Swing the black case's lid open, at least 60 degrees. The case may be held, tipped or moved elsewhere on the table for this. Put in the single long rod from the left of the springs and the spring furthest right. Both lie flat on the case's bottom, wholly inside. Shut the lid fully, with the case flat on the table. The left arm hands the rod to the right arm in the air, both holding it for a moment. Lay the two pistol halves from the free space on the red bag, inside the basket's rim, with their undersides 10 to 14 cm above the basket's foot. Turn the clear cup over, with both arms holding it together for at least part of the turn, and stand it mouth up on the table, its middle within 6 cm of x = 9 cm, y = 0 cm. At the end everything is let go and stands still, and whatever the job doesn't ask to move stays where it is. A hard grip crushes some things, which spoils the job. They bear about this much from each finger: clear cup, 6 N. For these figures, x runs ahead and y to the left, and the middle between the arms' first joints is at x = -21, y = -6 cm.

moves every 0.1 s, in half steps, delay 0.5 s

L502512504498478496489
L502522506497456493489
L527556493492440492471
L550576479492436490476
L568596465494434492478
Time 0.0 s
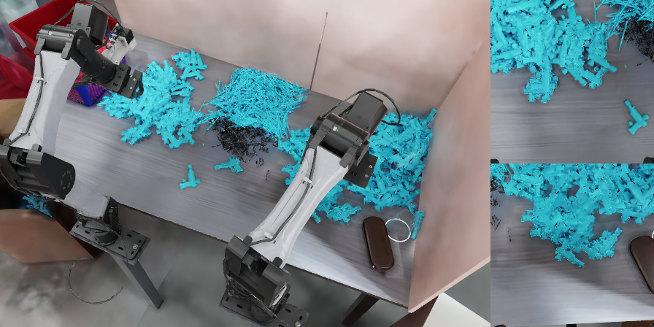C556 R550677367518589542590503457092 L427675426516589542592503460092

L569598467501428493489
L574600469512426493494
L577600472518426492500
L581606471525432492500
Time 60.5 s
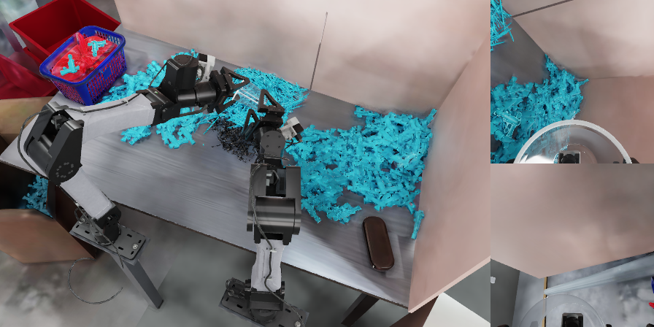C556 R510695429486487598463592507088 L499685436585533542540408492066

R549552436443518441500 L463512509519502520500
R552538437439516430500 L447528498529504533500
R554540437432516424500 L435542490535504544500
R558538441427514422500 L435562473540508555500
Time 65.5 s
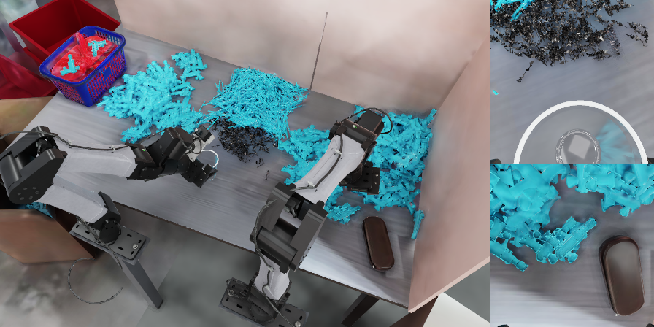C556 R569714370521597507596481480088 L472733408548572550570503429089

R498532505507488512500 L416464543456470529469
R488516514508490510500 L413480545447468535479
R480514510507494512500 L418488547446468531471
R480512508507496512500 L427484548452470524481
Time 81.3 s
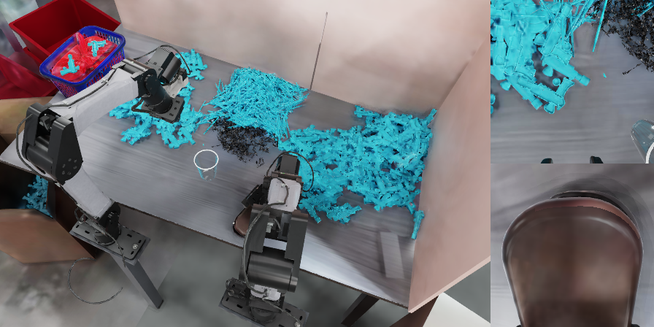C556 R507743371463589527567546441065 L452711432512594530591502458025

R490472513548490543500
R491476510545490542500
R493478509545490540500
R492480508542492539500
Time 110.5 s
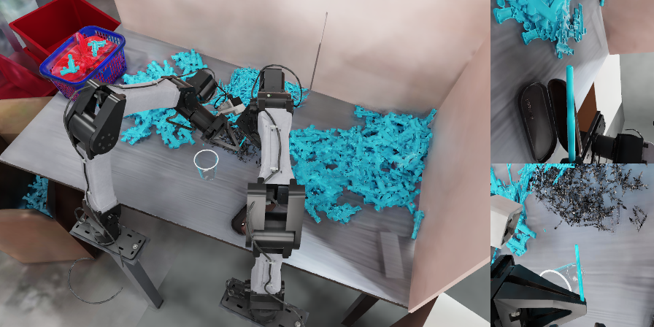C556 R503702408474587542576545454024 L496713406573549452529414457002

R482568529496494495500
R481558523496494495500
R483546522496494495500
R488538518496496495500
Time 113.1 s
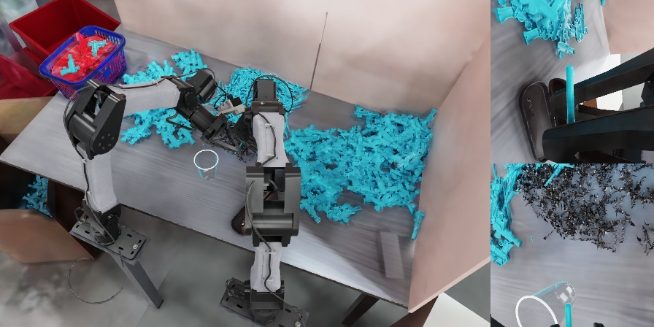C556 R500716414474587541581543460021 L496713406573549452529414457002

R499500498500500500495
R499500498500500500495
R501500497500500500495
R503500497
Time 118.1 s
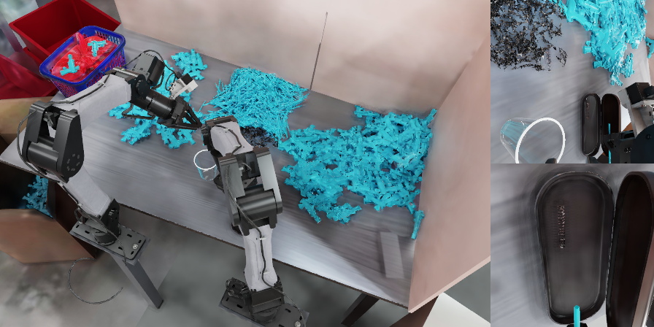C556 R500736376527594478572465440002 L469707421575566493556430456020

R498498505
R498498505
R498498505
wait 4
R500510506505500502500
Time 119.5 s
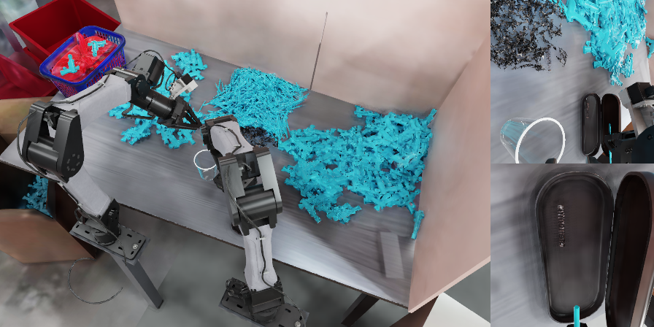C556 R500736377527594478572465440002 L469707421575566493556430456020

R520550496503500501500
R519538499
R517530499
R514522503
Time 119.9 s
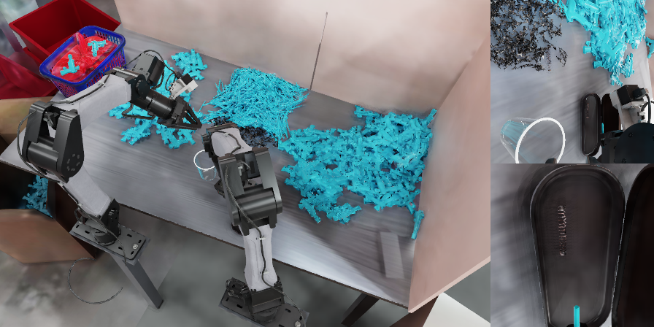C556 R500743374527594478573465441002 L469707421575566493556430456020

R512518504
R512516504
R512514502
R510510502
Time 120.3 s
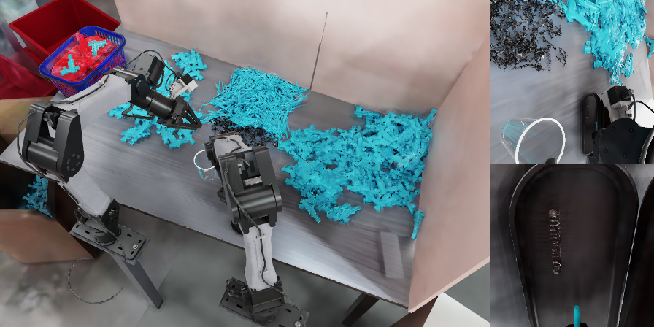C556 R502747372527594477573465441002 L469707421575566493556430456020

R504504505
R502502504502500499512
R503500501500500500512
R502500499499500498508
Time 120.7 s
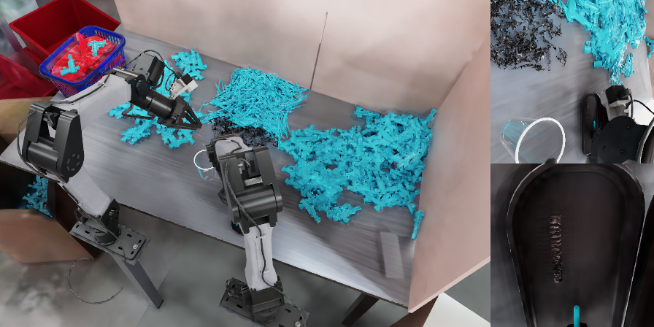C556 R503749372526594477573465441002 L469707421575566493556430456020

hold
hold
hold
hold
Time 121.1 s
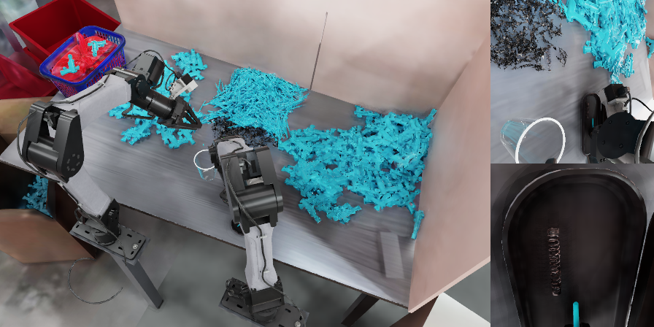C556 R503750373526594479573466441009 L469707421575566493556430455020

hold
hold
hold
R498486486491502499500
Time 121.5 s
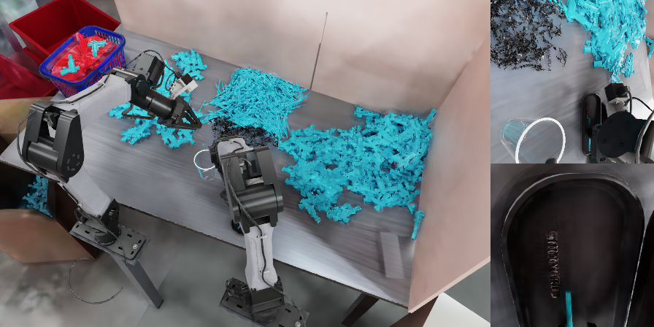C556 R504750373527594479573466441013 L469707421575566493556430455020

R500474474486502497500
R492448486488502498500
R482426508496502500500
R474422526505502502500
R472428527508502503500
R480450508
R487462499
R491472493
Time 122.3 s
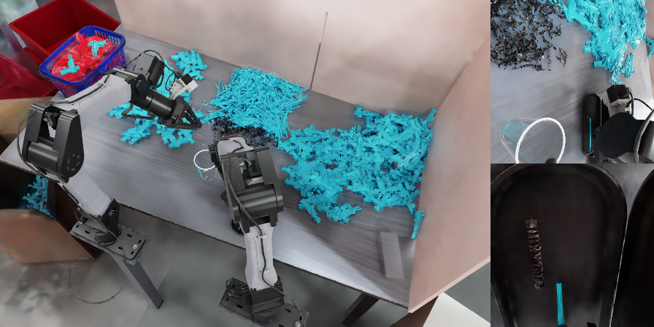C556 R504747372528593475572463442013 L469707421575566493556430455020

R489474494
R488476498
R488476498
R489480500
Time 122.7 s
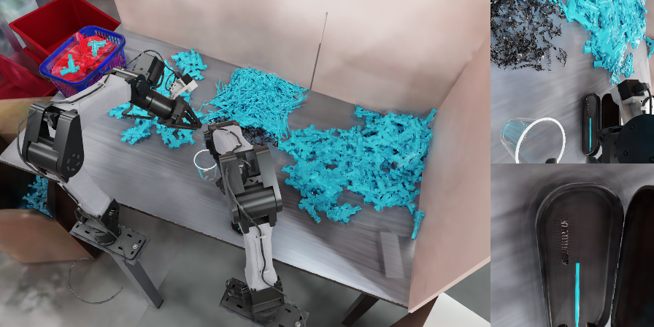C556 R501740377528594478573465441013 L469707421575566493556430455020

R491484499
R494486500
R496490500
R496496502
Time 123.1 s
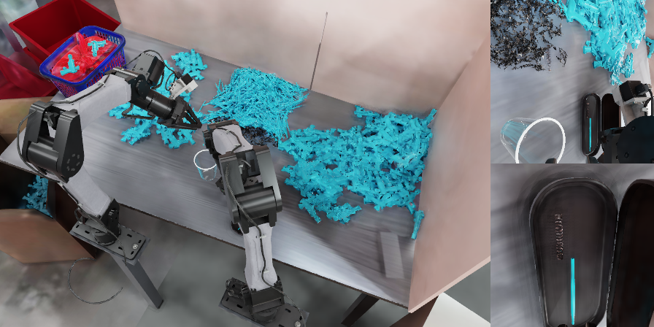C556 R501739376528593477572464441013 L469707421575566493556430455020

hold
hold
hold
R502486504504494509500
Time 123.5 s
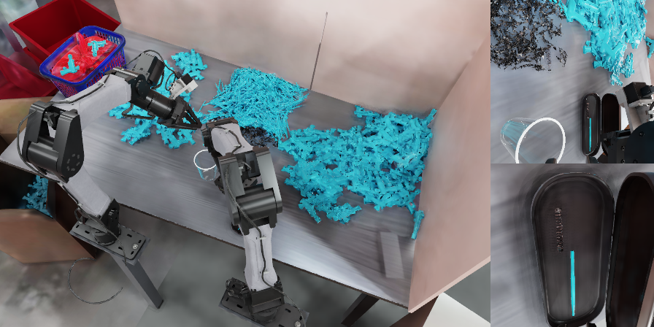C556 R500737376527594478572465440013 L469707421575566493556430455020

R501470508507490521500
R517448510519486529500
R536436513526486532500
R563456491530490531500
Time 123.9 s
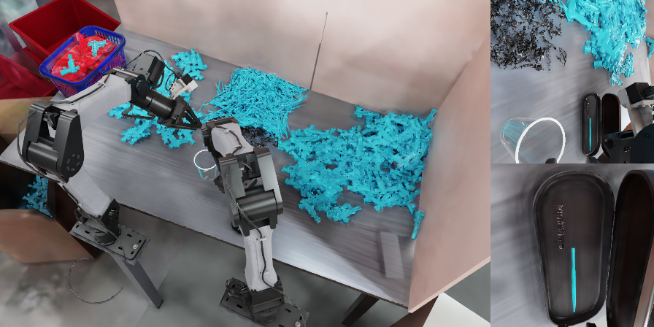C556 R500737376526594478572466440013 L469707421575566493556430455020

R577488466527490528500
R577530455521496524500
R569548467523502519500
R537562491516500513500
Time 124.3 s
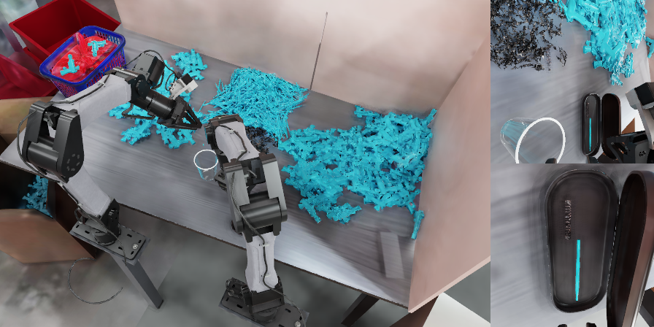C556 R500731377518597485576476440013 L469707421575566493556430455020

R509568507510498509500
R487554531509494505500
R478544542508494503500
R472538546507494501500
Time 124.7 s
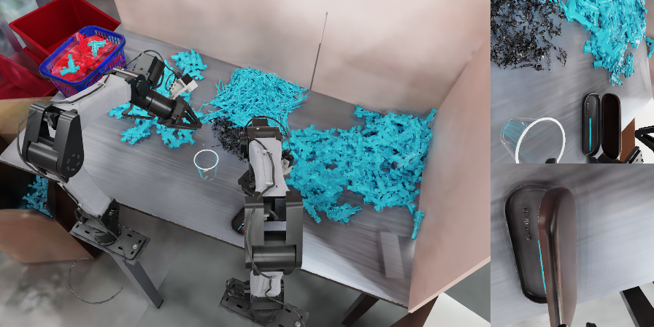C556 R515727367504600496575494434013 L469707421575566493556430455020

R470538547507498501500
R471536549507500501500
R472536553510502502500
R475538554510502502500
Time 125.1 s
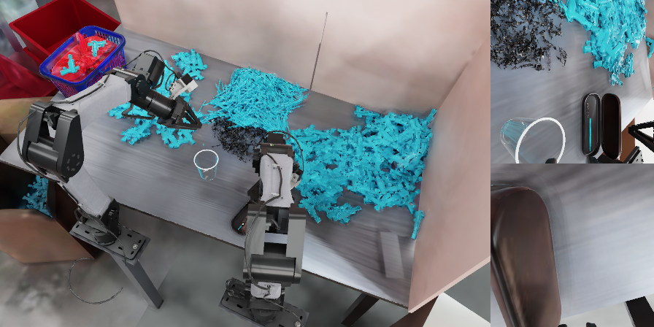C556 R516732365501600498575498434013 L469707421575566493556430455020

R475538556512502502500
R480540552510500502500
R481542547510500502500
R486542540509500501500
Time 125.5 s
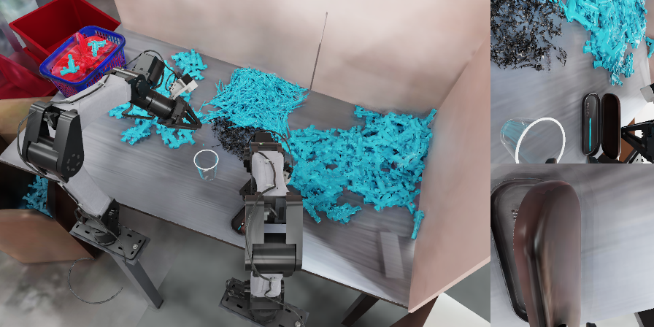C556 R510736369501600497577497436013 L469707421575566493556430455020

R488540533507500501500
R491538525
R495536519
R495532515
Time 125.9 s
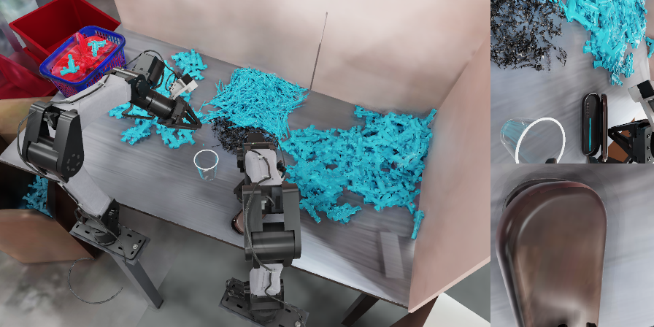C556 R507740372501600497577497437013 L469707421575566493556430455020

R496532512
R498530510
R497530508
R499530507
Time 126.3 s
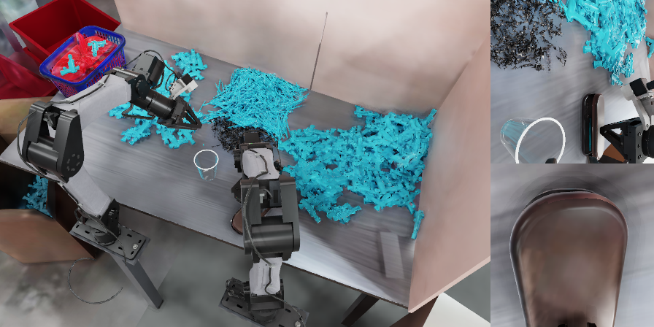C556 R506742374501600499577499437013 L469707421575566493556430455020

R499530507
R498526505
R498516505
R499508507
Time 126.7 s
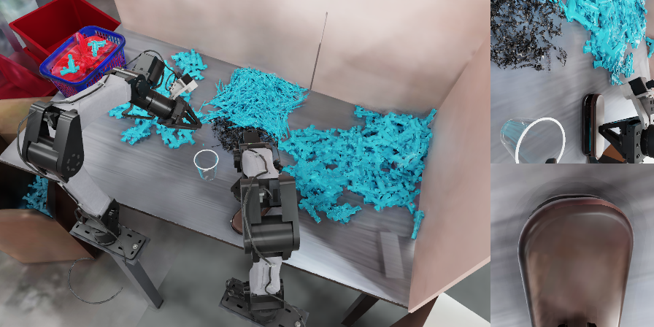C556 R506743375501600500577499436013 L469707421575566493556430455020

R500508504
R500508504
R500508504
R500508504
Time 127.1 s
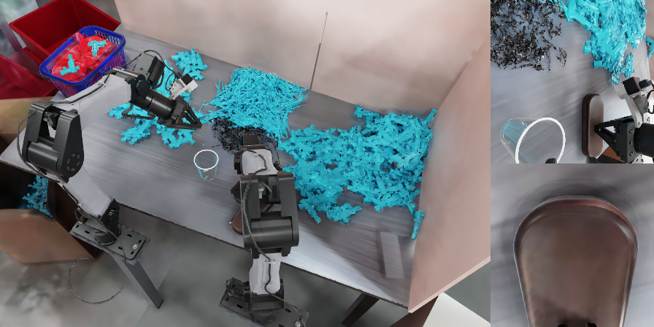C556 R506745375501600499577499436013 L469707421575566493556430455020

R500508504
R500508504
R500508504
R500508504
R500508504
R503496492495500498500
R506486482490500498500
R515458483495498493508
R521430489500498489508
R528400495509498485517
R536372509521500483514
R537380511524500484513
R536400504518500486506
R529436492508500488500
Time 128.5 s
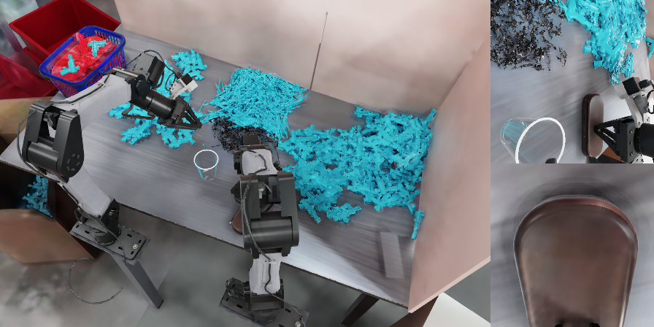C556 R506745374501600497577497437021 L469707421575566493556430455020

R525454487502500488500
R524462490502500490500
R523462493502500490500
R522460495503500492500
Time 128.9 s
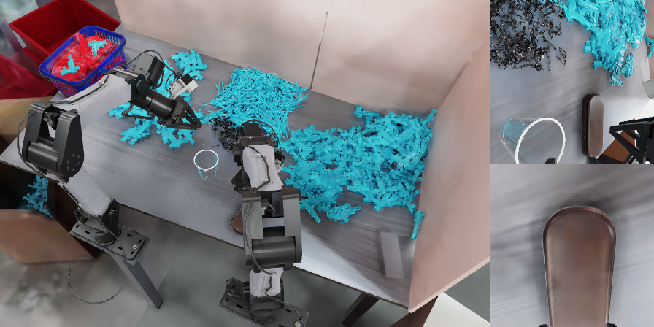C556 R507732377504600508577502436038 L469707421575566493556430455020

R522460495503500492500
R520466496503498492500
R513480495502498495500
R506494493
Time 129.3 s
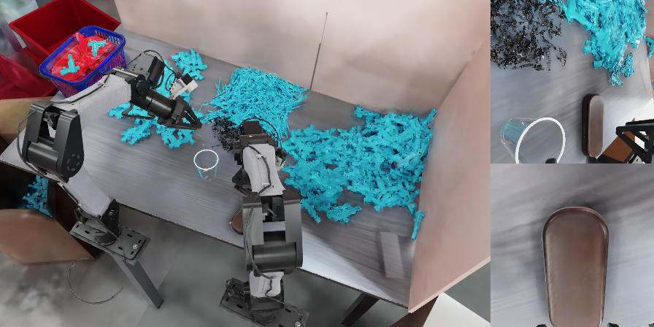C556 R508730377505600509577502436040 L469707421575566493556430455020

R503500497
hold
hold
hold
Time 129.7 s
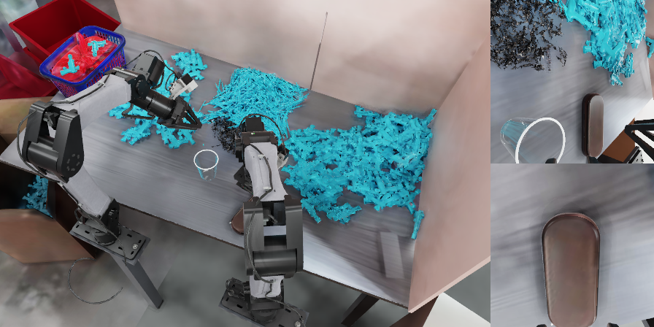C556 R510726377508599511577501436040 L469707421575566493556430455020

R500500504
R499500503
R499500503
R497500503
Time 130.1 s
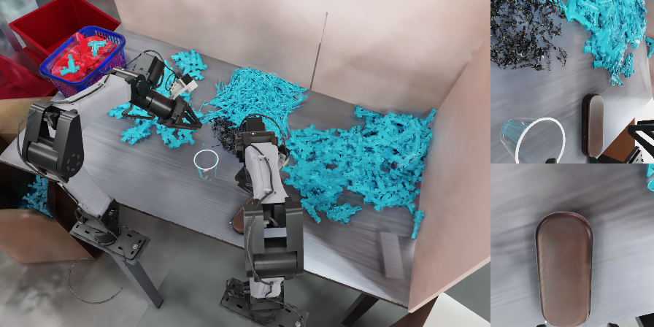C556 R511725376509599510578499437040 L469707421575566493556430455020

R497500503
hold
R499500503
hold
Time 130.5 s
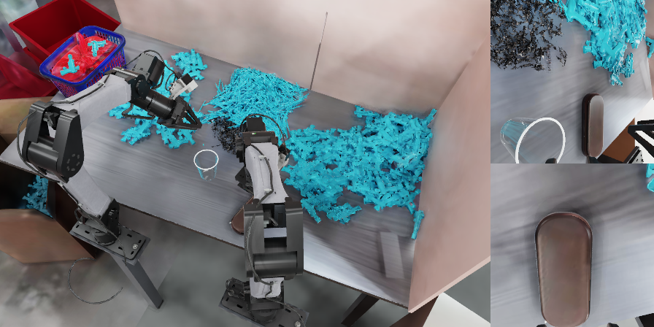C556 R511725376509599510578499437040 L469707421575566493556430455020

hold
hold
hold
hold
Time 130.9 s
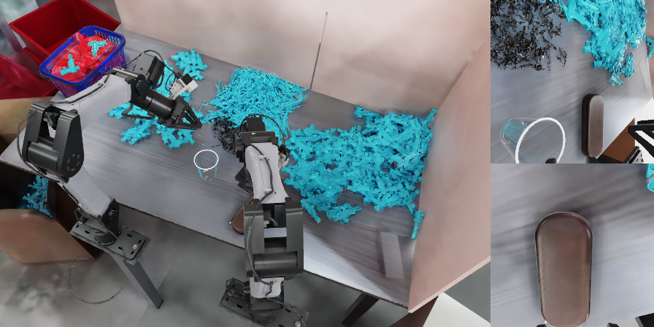C556 R511725376509599510578499437040 L469707421575566493556430455020

hold
hold
hold
hold
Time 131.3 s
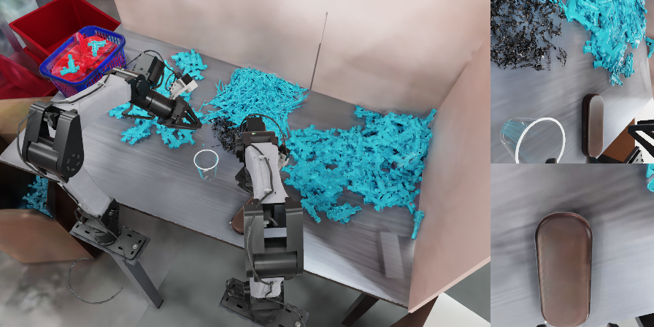C556 R511725376509599510578499437040 L469707421575566493556430455020

done
